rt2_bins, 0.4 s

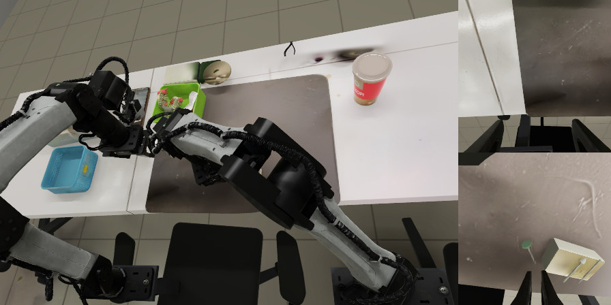R 252 23 42, 1 -11 -99, 33 -94 11, 11. L 302 240 121, -1 0 -100, -6 -100 0, 69. Camera -27 -189 717, 44 27 -86, 4 -96 -28

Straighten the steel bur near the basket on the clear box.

0 128 135 122 121 125 151 228 128 128 128 128 128 128 65
